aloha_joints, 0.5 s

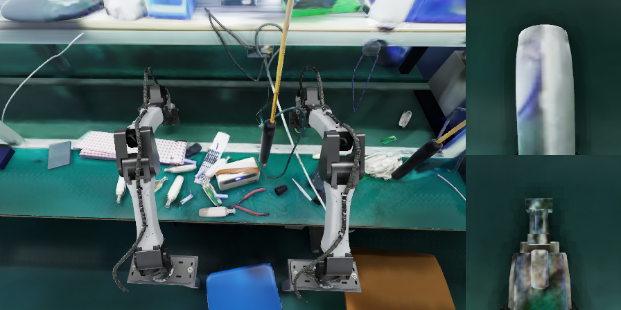R joints 3 139 109 -28 0 0, 591 -227 16, 54 2 -84, 5 -100 1, 34. L joints 7 140 111 -27 0 0, 594 323 16, 55 6 -83, 12 -99 1, 30. Camera -80 12 836, 52 3 -85, 3 -100 -2
[0.129, 2.440, 1.929, -0.472, 0.008, -0.001, 0.32, 0.045, 2.426, 1.907, -0.485, 0.002, -0.008, 0.37]

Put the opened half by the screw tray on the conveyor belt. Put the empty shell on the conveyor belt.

[0.122, 2.452, 1.921, -0.449, 0.001, -0.004, 0.53, 0.044, 2.437, 1.893, -0.441, 0.004, -0.001, 0.54]
